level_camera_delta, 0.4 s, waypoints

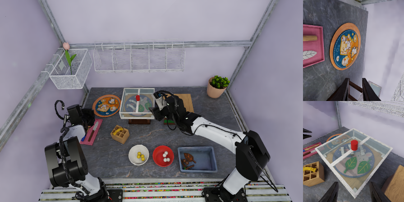R 4 647 504, -63 40 66, 72 -1 69, 50. L -372 746 539, -1 55 84, -2 -84 55, 22. Camera 887, -1 77 64, 100 1 0

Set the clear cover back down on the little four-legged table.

R523487477502499502501 L500500500500500500501
